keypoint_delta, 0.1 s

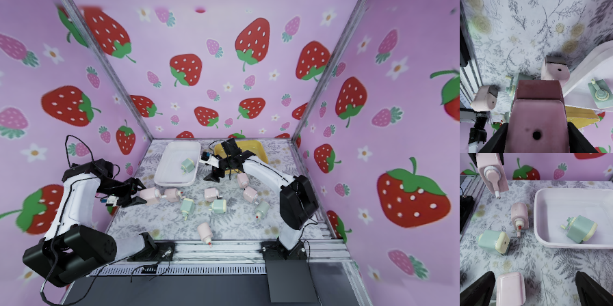R -116 590 369, -84 54 0, 1 1 100, 84. L -395 604 246, 40 91 12, -30 0 95, 56. Camera 801, 0 77 64, 100 0 0

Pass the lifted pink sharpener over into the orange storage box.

R500500500500500496500500504 L560486560530493460501494536
